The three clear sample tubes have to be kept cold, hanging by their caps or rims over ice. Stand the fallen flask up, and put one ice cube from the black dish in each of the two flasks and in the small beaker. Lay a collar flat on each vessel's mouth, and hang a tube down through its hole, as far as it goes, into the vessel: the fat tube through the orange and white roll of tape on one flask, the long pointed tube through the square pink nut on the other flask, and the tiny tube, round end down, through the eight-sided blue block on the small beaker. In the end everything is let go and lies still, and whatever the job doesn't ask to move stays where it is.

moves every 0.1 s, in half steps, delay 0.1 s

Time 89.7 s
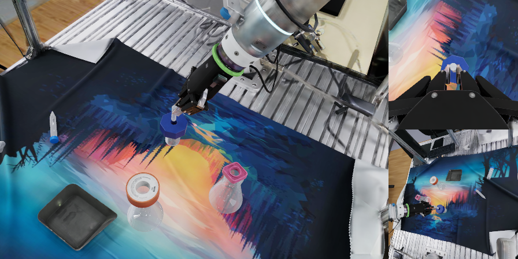C553 R502661385450587500501500400012e552501482

R500508506
R501510504
R501508504
R501506507
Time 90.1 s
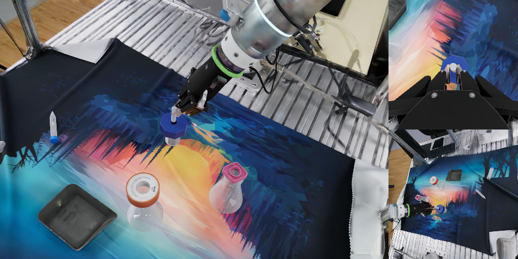C553 R502662385450587500501500400012e551501481

R500504506
R500502506
R500502506
R501502504
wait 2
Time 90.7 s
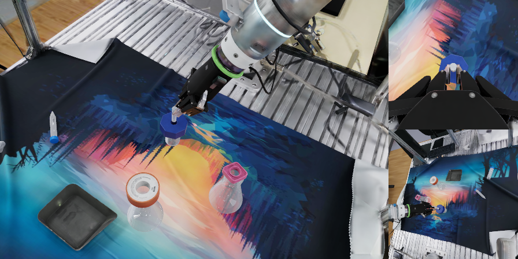C553 R503662386450587500501500400012e550501481

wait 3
R500506500
R500512500
R500518503
R499520504
R500522503
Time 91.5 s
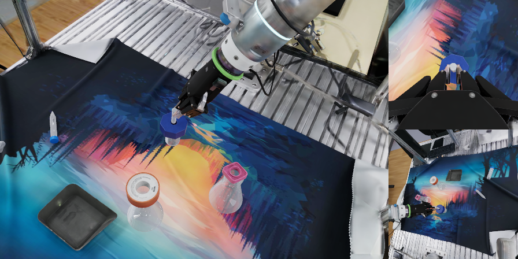C553 R502664386450586500501500400012e548501479

R500524503
R503524503
R501522504
R501520504
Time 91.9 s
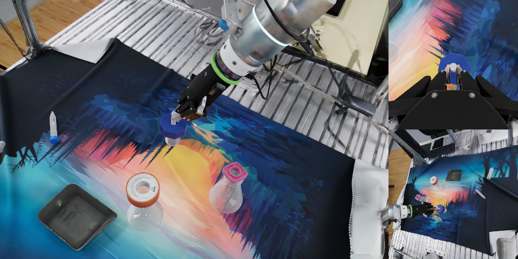C553 R502668386450586500501500400012e544502477

R500518503
R501516501
R501510501
R501510501e477504497
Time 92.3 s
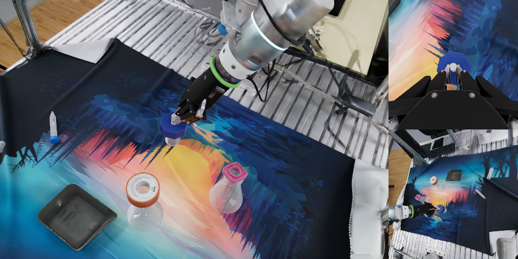C553 R502670386450587500501500400012e541502475

R500510500e476504496
R501510501499502499514
R500504500500502500512
R499502501500500500512
